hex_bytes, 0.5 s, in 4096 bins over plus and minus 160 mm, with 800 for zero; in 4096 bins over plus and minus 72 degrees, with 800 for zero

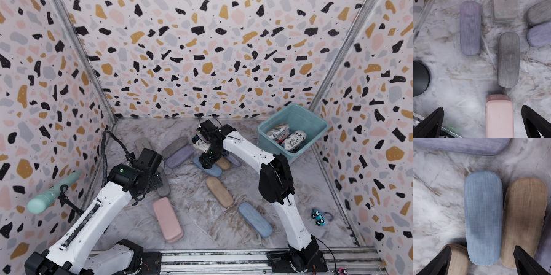R 32 798 525, -17 97 15, 64 -1 77, 74. L -223 698 346, -23 89 39, 88 2 47, 93. Camera 878, 2 77 64, 100 -2 0

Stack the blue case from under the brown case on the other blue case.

7F57D5A1B80F8017D4383800800800800800800029
